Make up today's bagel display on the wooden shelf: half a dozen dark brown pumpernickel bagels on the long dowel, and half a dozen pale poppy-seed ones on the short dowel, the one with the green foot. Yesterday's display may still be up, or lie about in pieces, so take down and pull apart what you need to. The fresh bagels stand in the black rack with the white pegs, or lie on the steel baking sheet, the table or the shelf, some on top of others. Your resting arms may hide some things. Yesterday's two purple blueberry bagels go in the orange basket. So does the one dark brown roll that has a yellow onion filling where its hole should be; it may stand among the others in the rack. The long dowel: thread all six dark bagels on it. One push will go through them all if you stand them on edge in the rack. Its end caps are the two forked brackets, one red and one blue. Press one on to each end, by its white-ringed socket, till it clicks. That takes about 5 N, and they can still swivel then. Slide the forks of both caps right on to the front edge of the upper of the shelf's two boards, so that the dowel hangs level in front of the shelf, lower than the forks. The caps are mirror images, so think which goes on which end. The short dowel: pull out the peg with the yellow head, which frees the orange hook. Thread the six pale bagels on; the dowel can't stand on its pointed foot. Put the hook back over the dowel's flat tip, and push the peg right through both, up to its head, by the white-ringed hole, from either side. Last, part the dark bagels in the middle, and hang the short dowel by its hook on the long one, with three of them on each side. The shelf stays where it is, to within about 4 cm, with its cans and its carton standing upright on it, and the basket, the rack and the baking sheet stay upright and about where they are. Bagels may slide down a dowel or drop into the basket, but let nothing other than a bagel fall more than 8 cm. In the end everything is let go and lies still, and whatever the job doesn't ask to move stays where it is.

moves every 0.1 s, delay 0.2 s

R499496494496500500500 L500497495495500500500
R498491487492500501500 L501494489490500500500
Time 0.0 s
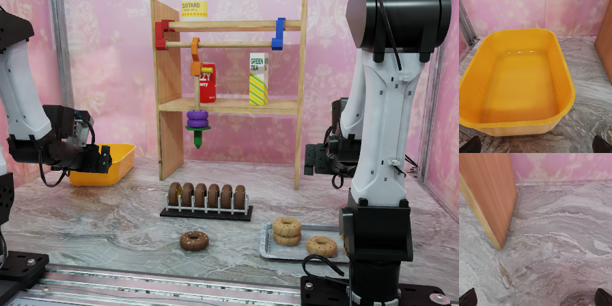C514 R560560470510541591599505486095 L410564496507535593600503492096

R495479478488500501500 L515482492486502499500
R493468474487500501500 L529471500484504497500
R489467468483501501500 L546471500479506497500
R486475460479501501500 L552479492474507499500
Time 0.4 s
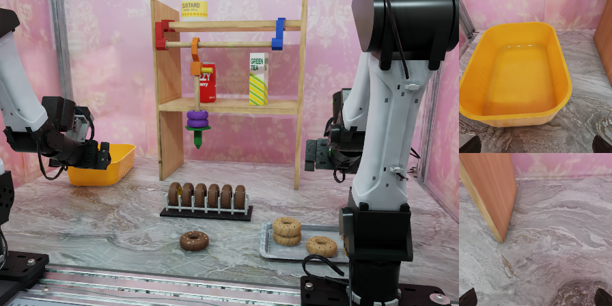C514 R559553466510546588599505486095 L414557495509542590599502489096

R485481452474501501500 L550483475470506501500
R486483447471502501500 L544480464469505503500
R485478443470502500500 L534472450470504505500
R485475440469502500500 L528465441472503507500
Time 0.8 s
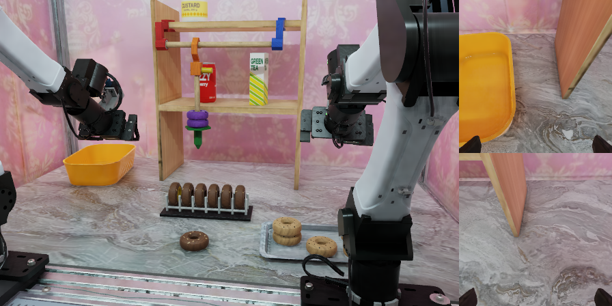C514 R553539456507558581599504488095 L434546495520560578597497477096

R485472435468503500500 L516462431474503509500
R486469432467504499500 L507461426475503511500
R487469437469503499500 L493463422477502512500
R488471442472503498500 L485462421479502513500
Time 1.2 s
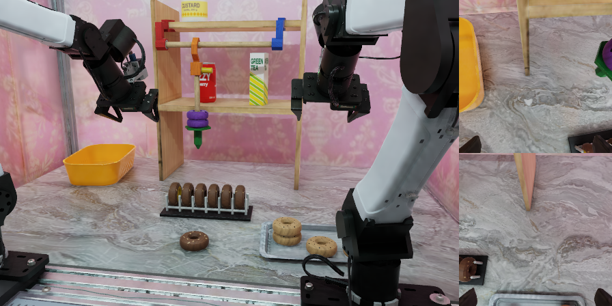C514 R545524443504574567599504491095 L447531479523575561595495469096

R493478453478503498500 L478466425482501512500
R495483464483502498500 L475466432486501511500
R503493475488503497500 L476474448490500509500
R505499483492503497500 L478479461493500507500
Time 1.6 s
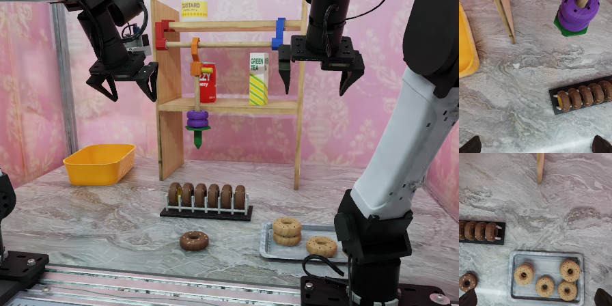C514 R538512432501585552600503492095 L448517459521585548593498464096

R507502488495503497500 L482489476496499505500
R506500492497502498500 L485494485498498504500
R505499494498502498500 L489495491499498503500
R504498496 L491494494
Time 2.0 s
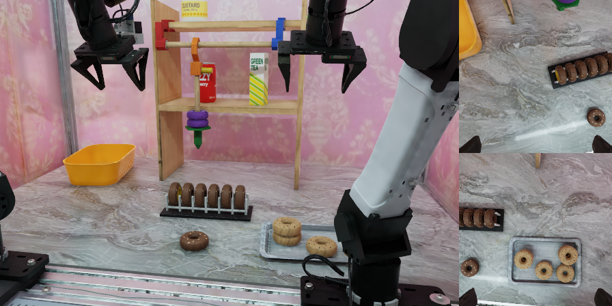C514 R539512429502588547600502491095 L444513451517589542593500462096

R504498497 L493493495
R502498499 L494493496
L495494497
L496495498
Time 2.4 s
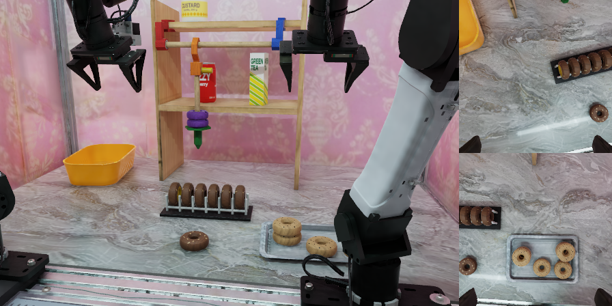C514 R540512428504589546599501489095 L443513450515590541593501463096

L498497499
hold
hold
hold
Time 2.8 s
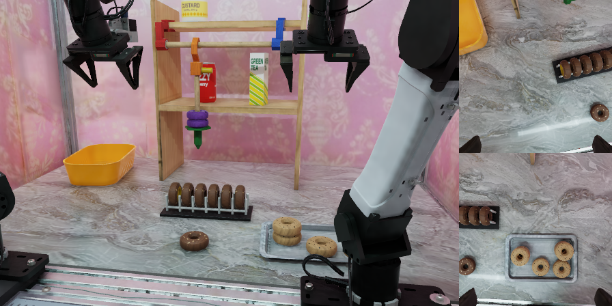C514 R540512428505589545599500489095 L442512449515589543593502464096

hold
L513510506500513503474
L524519511499526507474
L536537518497540511486
L543554523494548514500
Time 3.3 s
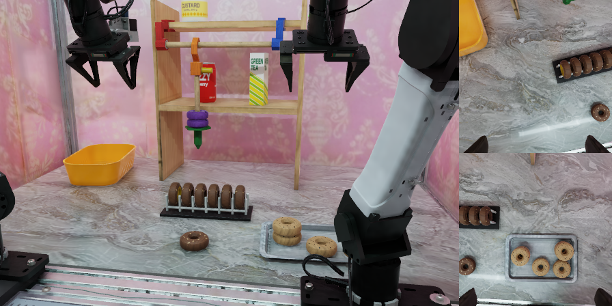C514 R540512428505589546599500489095 L443512450516589542591504458070

L544565523493553514500
L541565523494555511500
L538565520495557507500
L536566518495558503500
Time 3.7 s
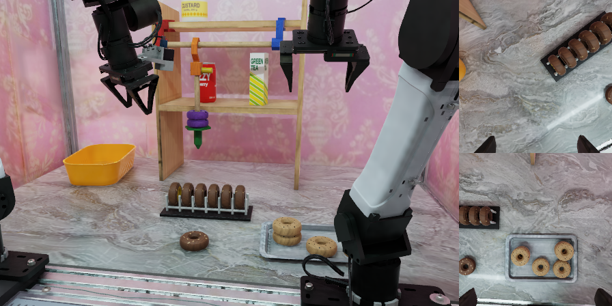C514 R540512428505589546599500489095 L455530456516595527561511422070

L530568513495556501500
L526568510494553499500
L518557505494542497500
L513546502494532496500
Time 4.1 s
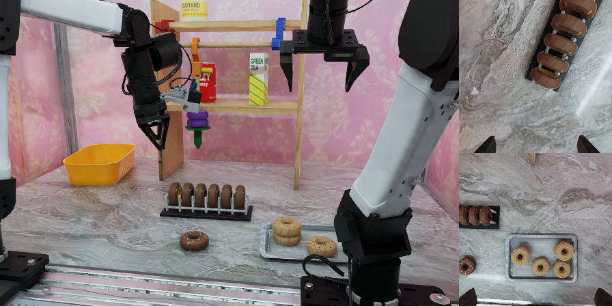C514 R540512428505589546599500489095 L463550461519598510514508401070

L507529498495521496500
L505517497496513496500
L503512496495508497500
L501512495495505498500
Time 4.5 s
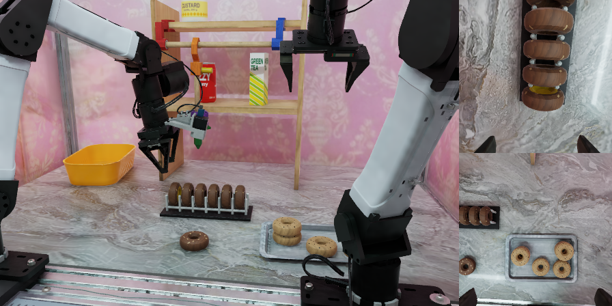C514 R540512428505589546599500489095 L466558463522597504490506401070

L500512495494503498500
L499512495494502499500
L499511495495501499500
L499508495496501500500
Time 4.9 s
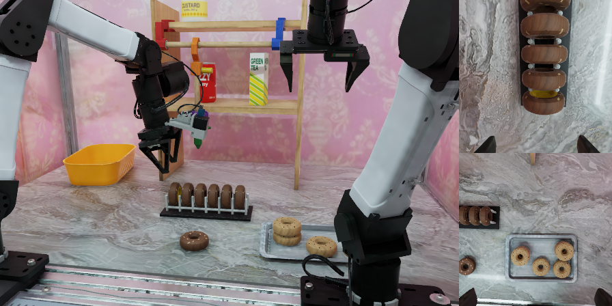C514 R540512428505589546599500489095 L466559463524597502487505401070

L500504497
hold
hold
hold
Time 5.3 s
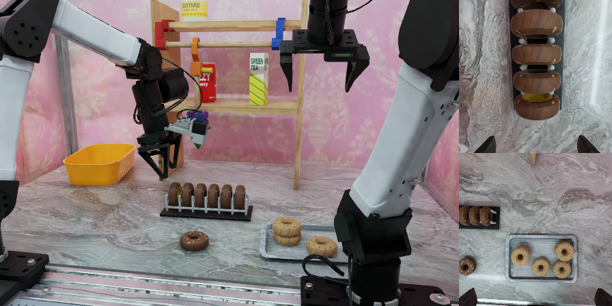C514 R540512428505589546599500489095 L466561461524597498486501401070

hold
L504511503501501500500
L509523505502502499500
L510532503
L511535501
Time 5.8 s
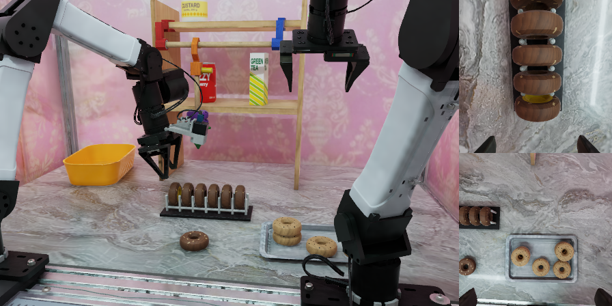C514 R540512428505589546599500489095 L466564462524597498486502401070

L510527500501501499500
L510521500502501499500
L509511499
L507505498
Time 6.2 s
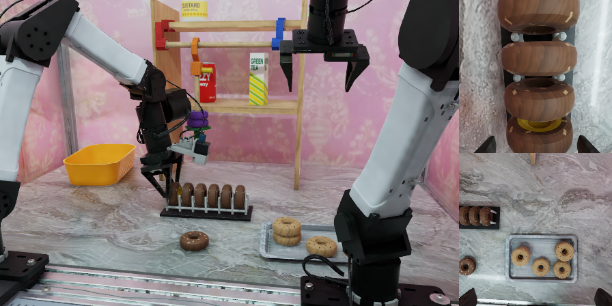C514 R540512428505589546599500489095 L467574462523597497485500401070

L506501499
L505501499
L504501498
L503501497
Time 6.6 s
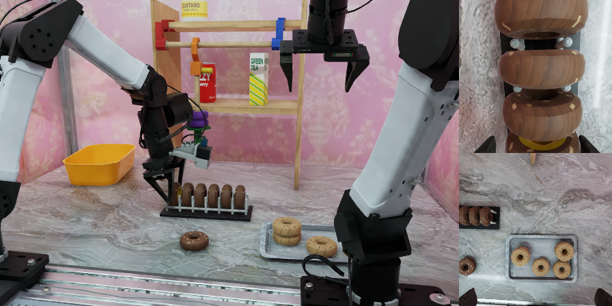C514 R540512428505589546599500489095 L468575462524597498485502401070

L502501497
L501501498
hold
hold
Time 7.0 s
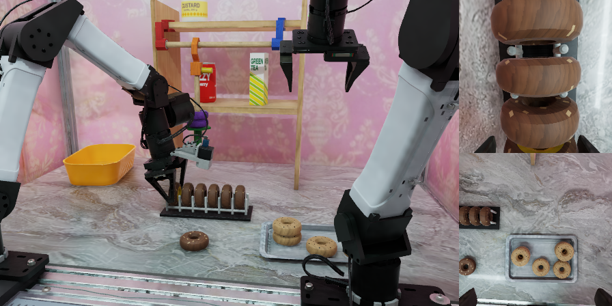C514 R540512428505589546599500489095 L469575462525597498484502401070

hold
hold
L499500501500500501473
L499500501500500501473
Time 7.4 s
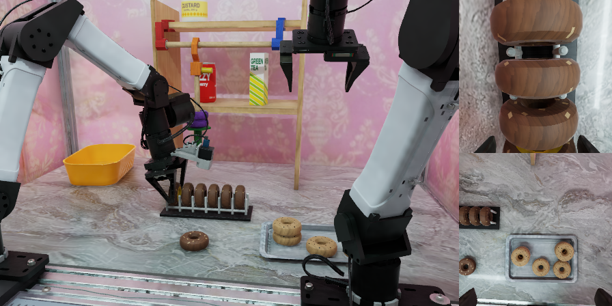C514 R540512428505589546599500489095 L469575461525597498485502401070

L499500501500500501486
L500500501500500500488
L500499502500500500488
L500500502500500500488
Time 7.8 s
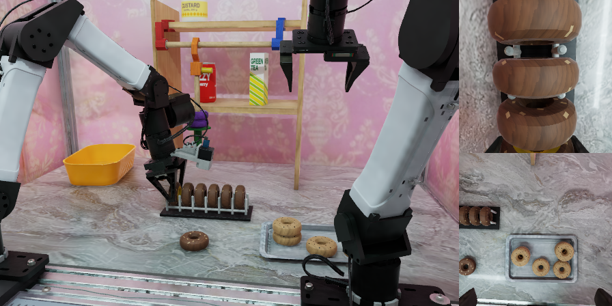C514 R540512428505589546599500489095 L469576461524597498485502401055

L498488499499500501490
L496477497498500502490
L496463501500500501490
L496454505502500499490
L487454524507497497490
L477455539512494494490
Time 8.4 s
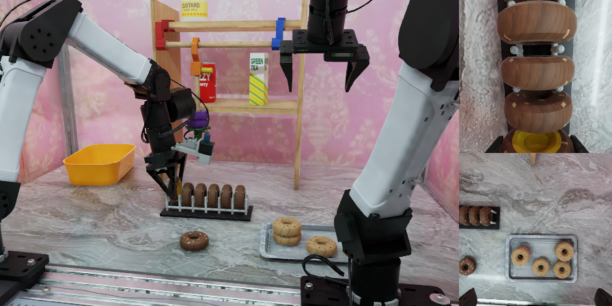C514 R540512428505589546599500489095 L469570462522597497485500401055

L462461554516490494490
L454466560518489494490
L451468560519489495490
L450469558520490496490
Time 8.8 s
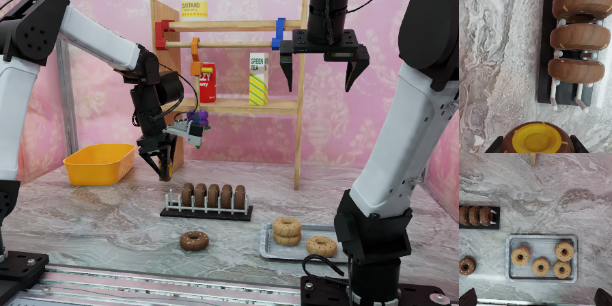C514 R540512428505589546599500489095 L459563475524597508496509400055

L447468555521490498490
L445467552522490499490
L443467551521490500490
L442469551521490501490
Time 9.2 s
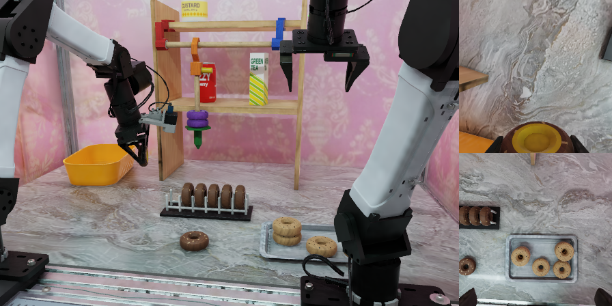C514 R540512428505589546599500489095 L441559493522594525511523403055

L443474554520491502490
L446476559520491502490
L453484567519493503490
L457495571516493503490
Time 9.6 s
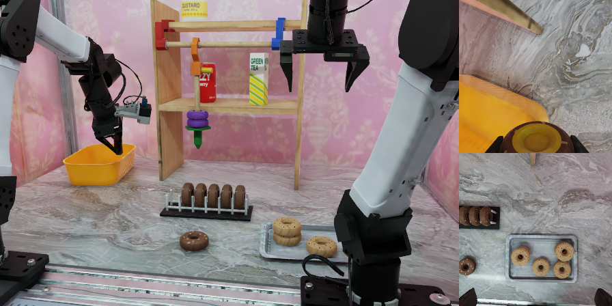C514 R540512428505589546599500489095 L422555507516590541524537410055

L462508568514495503490
L465512565514495503490
L475520546512497502490
L485526531511499501490
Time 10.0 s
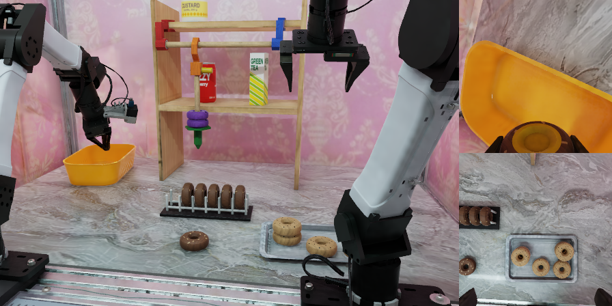C514 R540512428505589546599500489095 L409561526509586549530545416055

L494524516508501501490
L497524508505501501490
L497512508505501501490
L497502508505501500490
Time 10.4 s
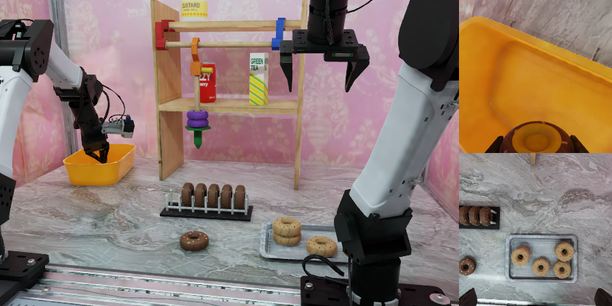C514 R540512428505589546599500489095 L406572530507585552531548418055

L497494508505501500490
L498493508505501500490
L498494506504501500490
L497494506504501500490
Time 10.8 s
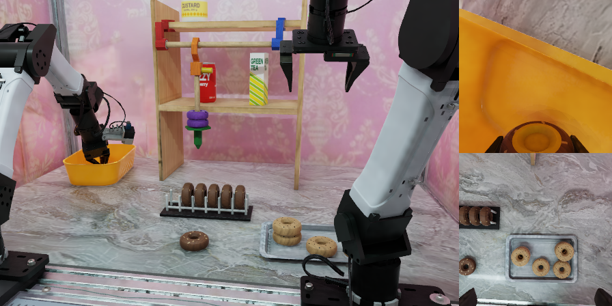C514 R540512428505589546599500489095 L406574531507585553531548418055

L498495505503501500490
L498496503
L499498501
hold
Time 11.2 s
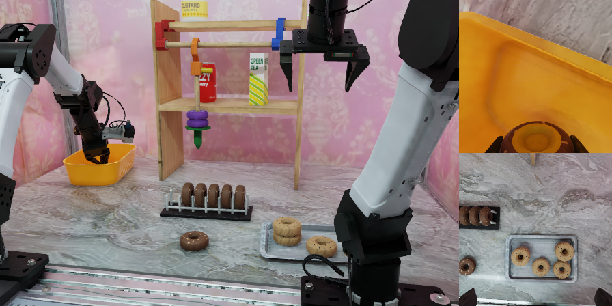C514 R540512428505589546599500489095 L405573532507583555530551419055

hold
hold
hold
hold
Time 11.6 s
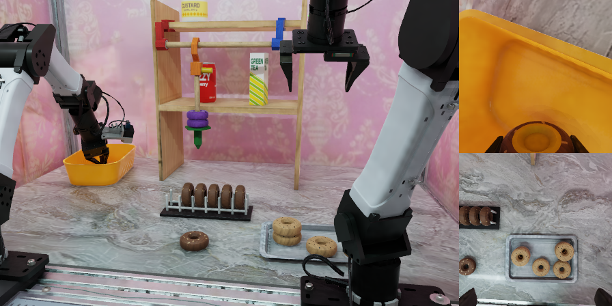C514 R540512428505589546599500489095 L405573532507583555530551419055

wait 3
L500498500
L500498500
L500498500500500500517
L500498500500500500517
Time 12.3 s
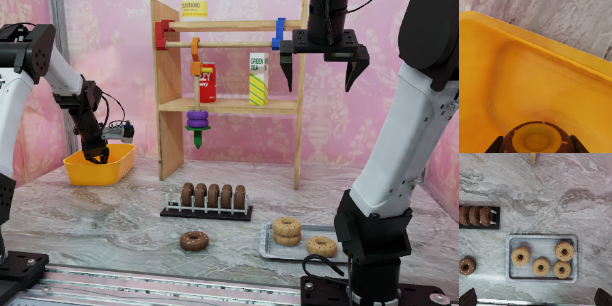C514 R540512428505589546599500489095 L405573532508583555530551419055

L500498500500500500513
hold
hold
hold
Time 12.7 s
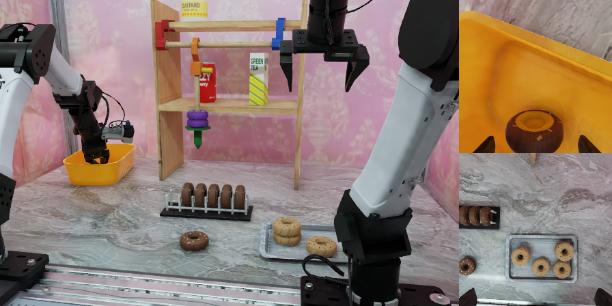C514 R540512428505589546599500489095 L405573532508583555530551419071

R490496519510499505500 L500487497499500500500
R479492539519498510500 L500476494497500500500
R465490556528497515500 L507458496501500495500
R456488565534496519500 L515440501506501490500
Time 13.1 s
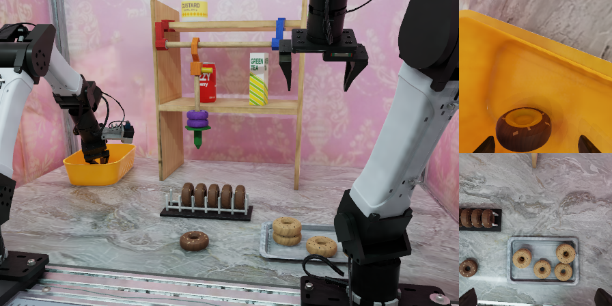C514 R538511432502586551599504490095 L405574531508585553530548418071

R452481564538495523500 L536440491510502478500
R451472561541494525500 L554448481511503467500
R453461551544493527500 L569464467509505458500
R454453543545493528500 L577474463509506453500
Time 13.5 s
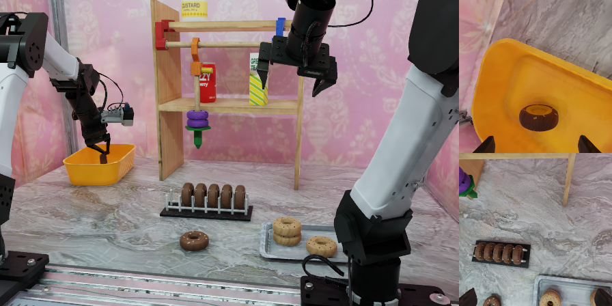C514 R525513448485568572598522499095 L411558528520578559536550421071

R459447528544492529500 L582475464510507452500
R463442518544491530500 L582470465512507451500
R471439502544490530500 L576463470513506453500
R476438491544490530500 L570459472514505455500
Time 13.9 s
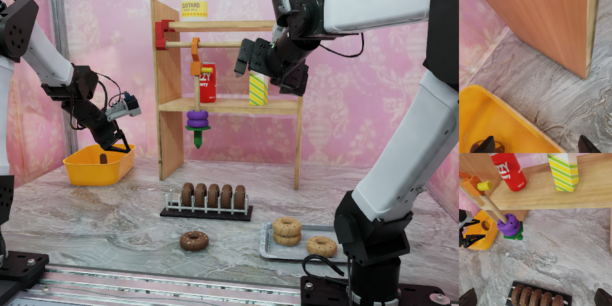C514 R512508458467534588590540519095 L432557512553561559551533421071

R483450483537490525500 L562457475514505458500
R489462479530491521500 L556457476514504460500
R496471483521495515500 L551459476513503462500
R499476488514497510500 L549466475511503463500
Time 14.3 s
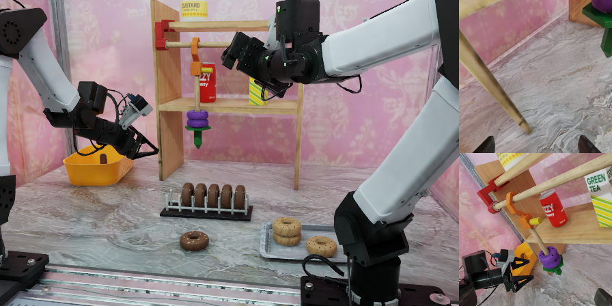C514 R505501456455497589577549541095 L452553501574532560557517420071

R501478492510498507500 L541484477506503471500
R502486494506499505500 L532493481503502477500
R502492495504499503500 L517490491503499485500
R502495496503499502500 L507489497503497490500
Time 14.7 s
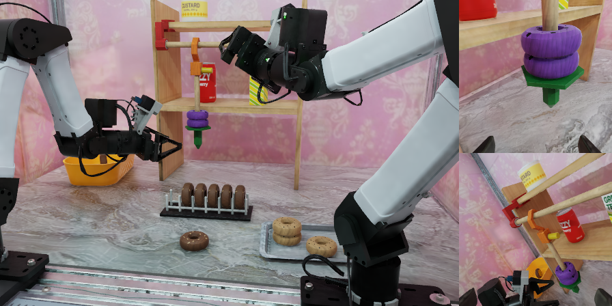C514 R505496454454485587573550547095 L467551492583508555555504416071

R501498497 L501490501503497493500
L500495501502497496500
L500500501500497497500
L500503501499497498500
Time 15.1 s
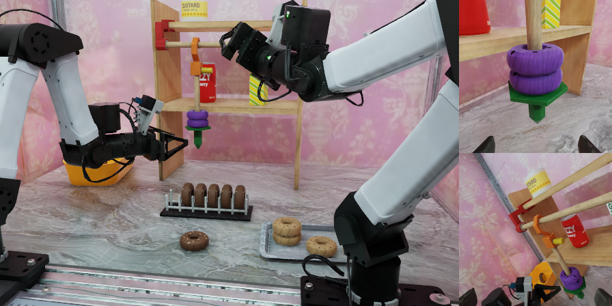C514 R505494452453482586571550549095 L469547491583500555555503417071

L500505500
L501504500
L500502500
hold
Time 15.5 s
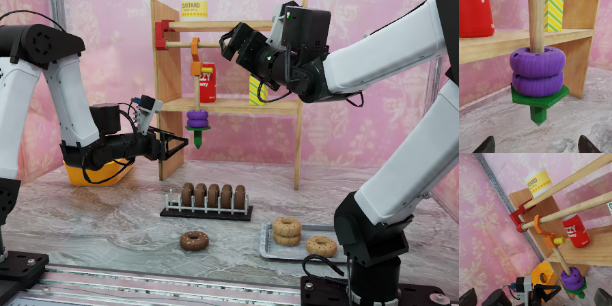C514 R505494452453481586571550550095 L469548491582499557557502418071

hold
hold
hold
L511502507499501501472
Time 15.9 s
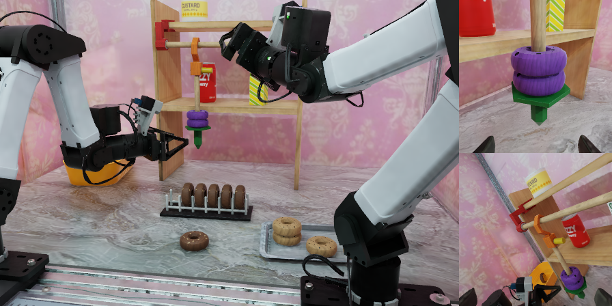C514 R505494452453481586571550550095 L469547491582499558558502418071

L521502514498501501472
L528501519498501501486
L529500522
L524501519
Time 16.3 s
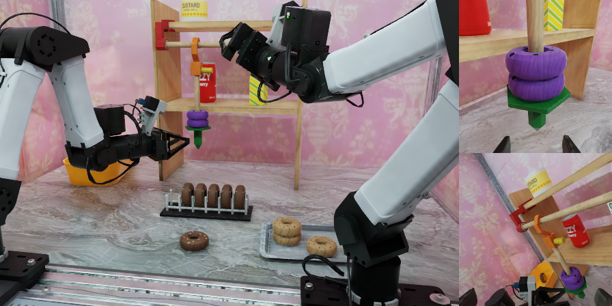C514 R505494452453481586571550550095 L474547494583499556556502417044

L520501517498499501500
L512502511
L506502508
L502501505
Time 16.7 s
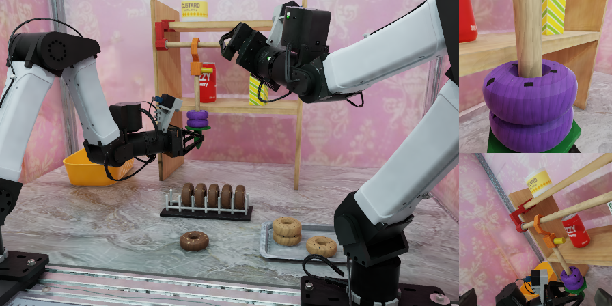C514 R505494452453481586571550550095 L481547498583499556556502417044

L501500505
L502500504
L502499504
L501499503
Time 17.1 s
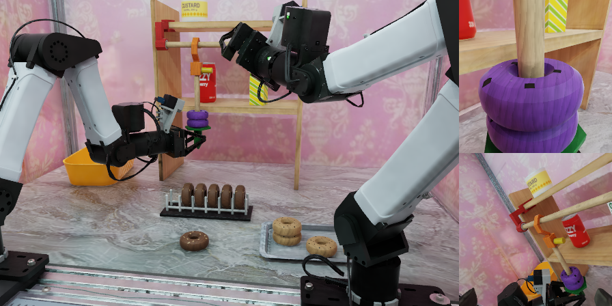C514 R505494452453481586571550550095 L481548498583500556556501417044

L501500502
hold
hold
hold
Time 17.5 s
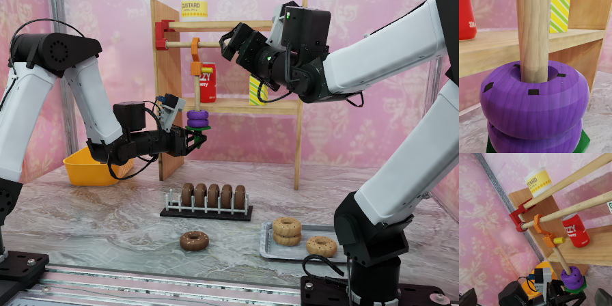C514 R505495452453482586571550550095 L481548499582500557557501418044

hold
hold
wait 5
L500499500501500499465
L500499500501500499465
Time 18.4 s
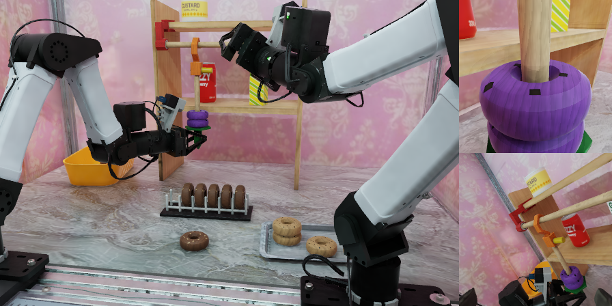C514 R505495452453482586571550550095 L481548499582501557557501418044

L500499500501500499482
L500498500501500500490
L500498500501500500490
L500498500501500500490
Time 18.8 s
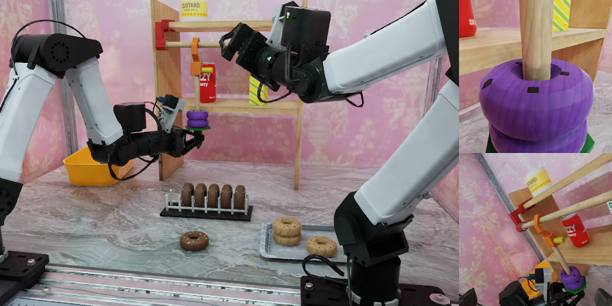C514 R505495452453482586571550550095 L481548499582500557557501418020

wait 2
L500496500
L500494499500500500490
L499491499
L499488498
L499485497
L499482496
L499482496
L499483497
L499484497
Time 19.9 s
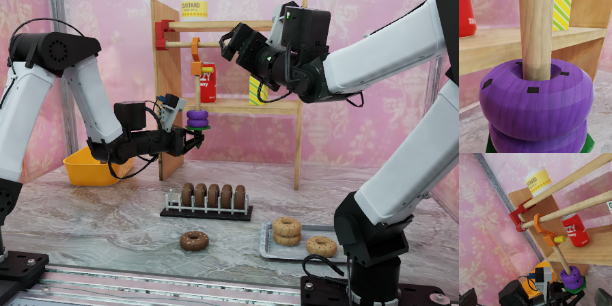C514 R505495452453482586571550550095 L482548499582502557557500418020

L499484497
L499484497
L499484497
L499485497
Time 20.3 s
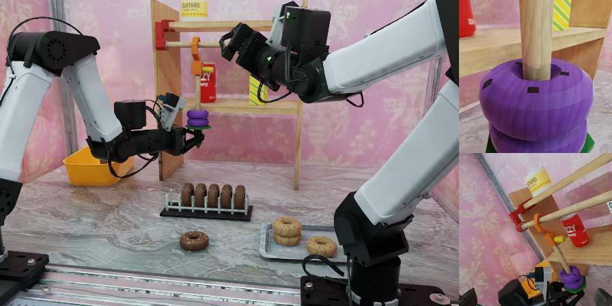C514 R505495452453482586571550550095 L482547499582503557557500418020

L499490498
L499497498
L499502499
L500502499
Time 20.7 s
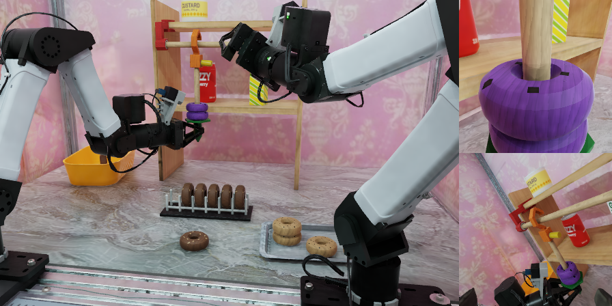C514 R505495452453482586571550550095 L481543499582500557557501418020

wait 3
L500498499
L499496498
L499495497
L499493496
L499491496
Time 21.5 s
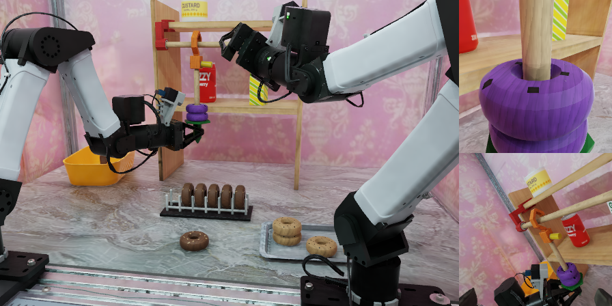C514 R505495452453482586571550550095 L481544498582501557557500418020

L499492496
L499494496
L499496496
L499498495
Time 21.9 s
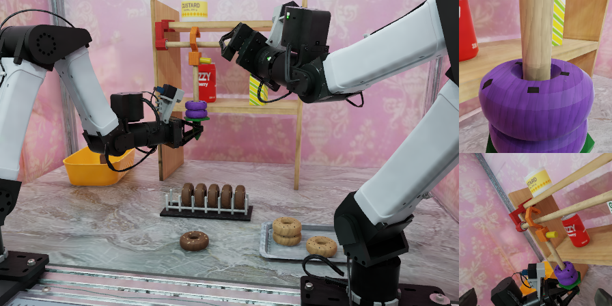C514 R505495452453482586571550550095 L481541497582500557557501418020

L499499494
L498499493
L498499492
L497499490
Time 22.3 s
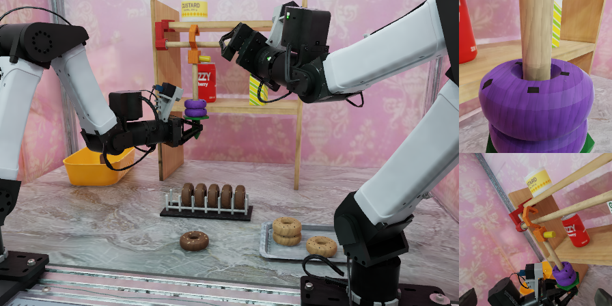C514 R505495452453482586571550550095 L481541495583500556556501417020

L497498489
L496498487
L496497487
L496496488
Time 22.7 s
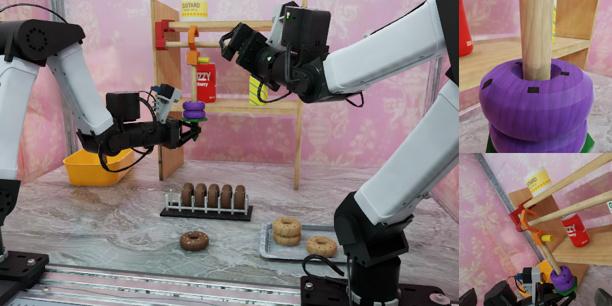C514 R505495452453482586571550550095 L480542491583502556556500417020

L498494492
L498493493
L498493493
L498494492
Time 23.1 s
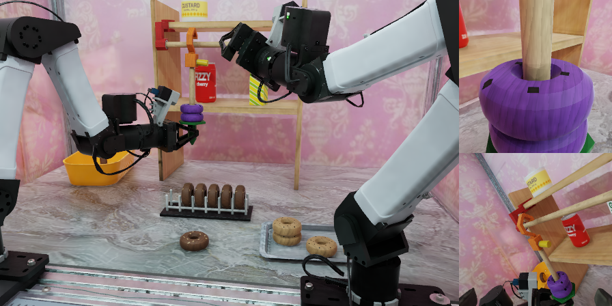C514 R505495452453482586571550550095 L479542488583503556556500417020

L498494492
L498494493
L498493495
L499493498
